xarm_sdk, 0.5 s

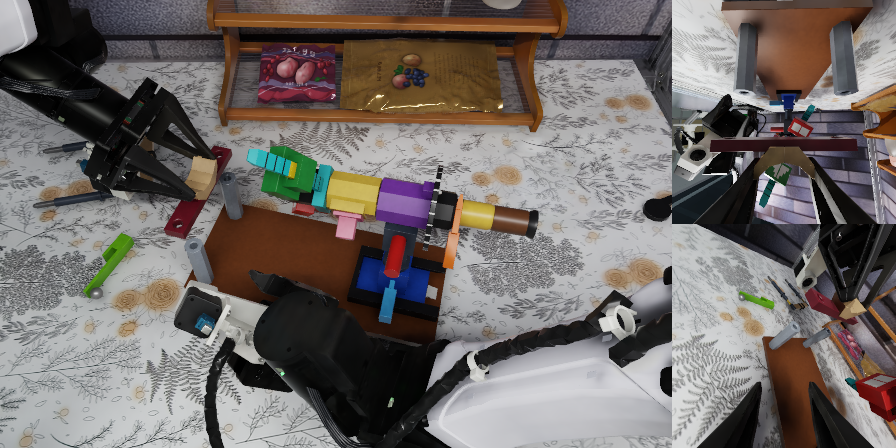R 240 85 86, 72 56 -41, 69 -47 56, 50. L 352 145 162, -25 -80 -55, 96 -29 -1, 51. Camera -30 4 590, 59 -2 -81, -2 -100 1
right.set_servo_cartesian([239.9, 84.6, 86.1, 126.6, -46.3, 100.0])
right.set_gripper_position(445)
left.set_servo_cartesian([352.1, 144.7, 162.2, -178.9, 56.9, 74.2])
left.set_gripper_position(459)

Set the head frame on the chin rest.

right.set_servo_cartesian([239.9, 84.6, 86.0, 126.6, -46.3, 100.0])
right.set_gripper_position(443)
left.set_servo_cartesian([363.0, 141.6, 131.7, -180.3, 56.6, 74.3])
left.set_gripper_position(90)
